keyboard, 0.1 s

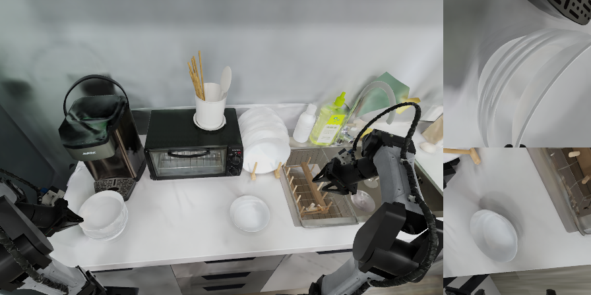R 333 604 411, -46 86 22, 76 51 -40, 42. L -424 708 327, 47 83 29, 71 -55 44, 5. Camera 813, 3 73 68, 100 -3 0

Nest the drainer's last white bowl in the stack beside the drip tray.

L> d1 f1 s1 x5
